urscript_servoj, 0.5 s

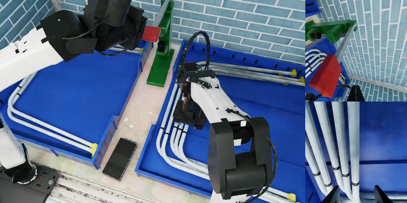R joints 25 105 78 -63 0 28, 303 -163 81, -1 0 -100, -5 -100 0, 48. L joints -44 101 112 -39 -29 -99, 413 17 392, 89 -20 -41, 38 -18 91, 0. Camera -63 -160 800, 50 17 -85, 29 -96 -1
servoj([0.4357, 1.8251, 1.3577, -1.0982, 0.0017, 0.4854]) # right
rq_move(124) # right
servoj([-0.7687, 1.7649, 1.9564, -0.6731, -0.5090, -1.7225]) # left
rq_move(255) # left

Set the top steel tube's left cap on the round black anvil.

servoj([0.4272, 1.8366, 1.3360, -1.0887, -0.0013, 0.4694]) # right
rq_move(125) # right
rq_move(254) # left
